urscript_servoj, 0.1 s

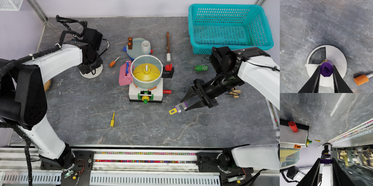R joints 11 88 62 -77 -44 71, 190 -149 133, -28 67 -69, -92 -40 -1, 28. L joints -15 110 73 -35 -23 -48, 414 260 41, 36 30 -88, 60 -80 -3, 29. Camera 5 -2 693, 38 3 -92, 1 -100 -3
servoj([0.1885, 1.5344, 1.0744, -1.3450, -0.7725, 1.2316]) # right
rq_move(179) # right
servoj([-0.2565, 1.9239, 1.2746, -0.6158, -0.3981, -0.8342]) # left
rq_move(176) # left

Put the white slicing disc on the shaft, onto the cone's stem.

rq_move(255) # right
servoj([-0.2565, 1.8695, 1.3069, -0.6662, -0.4000, -0.8340]) # left
rq_move(255) # left
